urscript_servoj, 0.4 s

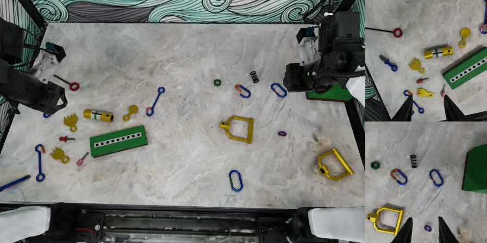R joints 0 87 72 -49 -3 -5, 370 -299 166, 44 5 -90, 9 -100 -1, 33. L joints 2 78 74 -69 1 23, 287 315 196, 31 -1 -95, -35 -93 -10, 41. Camera -2 -18 698, 42 3 -91, 2 -100 -2
servoj([0.0046, 1.5180, 1.2624, -0.8558, -0.0467, -0.0808]) # right
rq_move(164) # right
servoj([0.0346, 1.3598, 1.2986, -1.2002, 0.0159, 0.3980]) # left
rq_move(141) # left

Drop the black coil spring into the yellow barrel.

servoj([0.0528, 1.7095, 1.2453, -0.6030, -0.0627, -0.1040]) # right
rq_move(165) # right
servoj([0.0238, 1.4312, 1.3015, -1.1694, 0.0162, 0.6431]) # left
rq_move(140) # left
